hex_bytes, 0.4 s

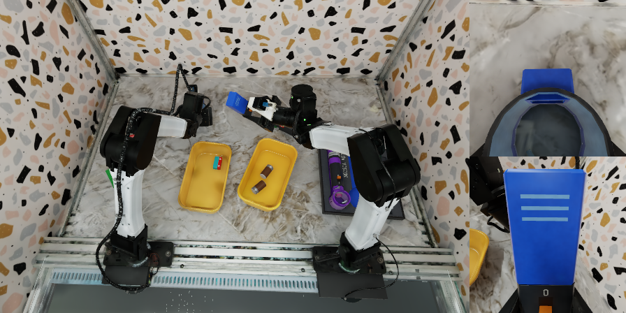R 31 661 553, -87 23 43, 30 -46 84, 44. L -160 814 665, 0 65 76, 100 -1 2, 76. Camera 842, -2 87 50, 100 2 0

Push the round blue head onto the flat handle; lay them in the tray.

8598237D482C861E62AF180E92B5104FD6F4589578
